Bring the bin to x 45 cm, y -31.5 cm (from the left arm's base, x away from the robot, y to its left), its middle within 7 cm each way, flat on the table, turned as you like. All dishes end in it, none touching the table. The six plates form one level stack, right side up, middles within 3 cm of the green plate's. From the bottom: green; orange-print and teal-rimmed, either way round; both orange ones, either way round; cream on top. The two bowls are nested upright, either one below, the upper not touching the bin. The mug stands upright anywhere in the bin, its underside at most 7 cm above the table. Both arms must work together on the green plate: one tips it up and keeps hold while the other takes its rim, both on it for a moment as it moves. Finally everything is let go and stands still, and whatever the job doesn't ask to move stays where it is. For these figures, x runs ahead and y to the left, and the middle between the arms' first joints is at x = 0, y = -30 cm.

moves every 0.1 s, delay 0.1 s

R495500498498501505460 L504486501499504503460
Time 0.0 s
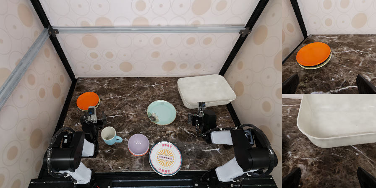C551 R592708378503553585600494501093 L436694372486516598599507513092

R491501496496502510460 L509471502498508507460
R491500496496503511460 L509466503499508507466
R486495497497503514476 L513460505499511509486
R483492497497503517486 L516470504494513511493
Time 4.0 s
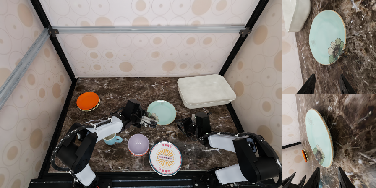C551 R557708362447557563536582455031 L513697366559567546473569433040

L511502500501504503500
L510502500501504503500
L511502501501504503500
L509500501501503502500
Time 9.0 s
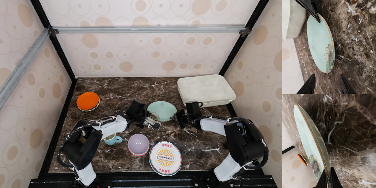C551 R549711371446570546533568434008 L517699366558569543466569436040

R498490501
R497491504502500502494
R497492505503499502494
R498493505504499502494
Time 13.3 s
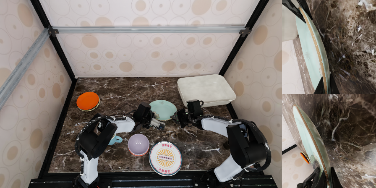C551 R549707371444569546531569434008 L525709372558566548467573440008

R500478498504500501494 L499474499506500500492
R499478498504500501494 L498474499505500500492
R499480498503499501494 L497476498505499501492
R498485498 L497480498503499500492
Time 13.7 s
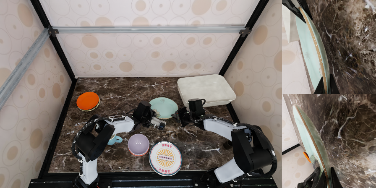C551 R550702371444567549530572437008 L526704373559563551467576444008

R498488497 L497484497
R498492497500499500534 L497488497
R498494497500499500534 L498490497
R499498496499499500524 L498490498
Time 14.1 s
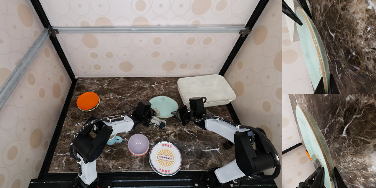C551 R549697372444565551530574439028 L525702372558563551466576444008

R500506494 L500487500504499499492
R500506494 L500487500504499499492
R500506494 L500487500503499499492
R500506495 L500487500503499498492
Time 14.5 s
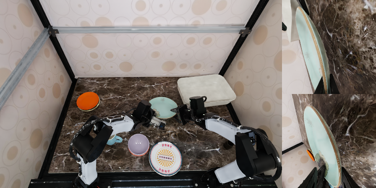C551 R549696372443564551530574440040 L525702372557564551466575444008

R501506495 L500487501503500498492
R508499491 L501488502503500497492
R514493486 L502490502503500497492
R521487479498501498500 L503492502503500497492
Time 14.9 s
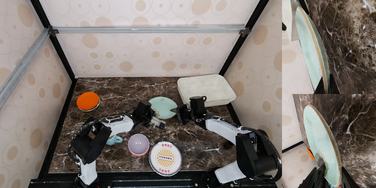C551 R549695371442564551530575440040 L524701371557565551465575444008

R526485476497501498500 L502494502502500497492
R531490477493505492505 L501492503502495498492
R534502478487509486505 L500484505503489499492
R539512486483513481500 L497476510504483499492
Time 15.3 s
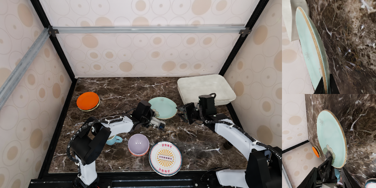C551 R555682367444561556528578444043 L524701371555565552465575444008

R548518492481516478500 L492471514505478499492
R555525499481518476500 L485469520505475499492
R558530502480518476500 L481467526506473499492
R548536500481514480500 L483469526506477498492
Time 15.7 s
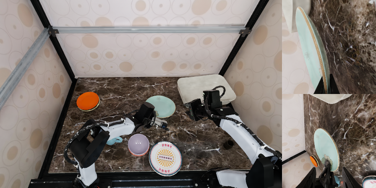C551 R565677369461571558530570435044 L522698371545566561471575441008

R548538501481513481500 L482468525507478498492
R548536504482513481500 L481469524506479498492
R548532507483513482500 L481469523506479499492
R549531509484513482500 L479468524507479499492
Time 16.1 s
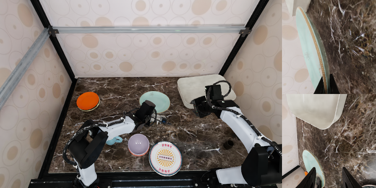C551 R577681374478581555530559425044 L517694375532565569479576439008

R550532507483513482500 L476467525507478499492
R551533508483513482500 L473468525507477499492
R553533508483513482500 L471467525507477500492
R553533506482513482500 L470467525507476500492
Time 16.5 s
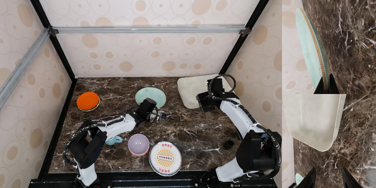C551 R589683382495586551527551418044 L513690378521563575486577438008

R553532505482513482500 L467468526507476501492
R554532505482513482500 L467471524507477501492
R552532502482512482500 L469476522506479501492
R548531498482511484500 L472481519505481502492
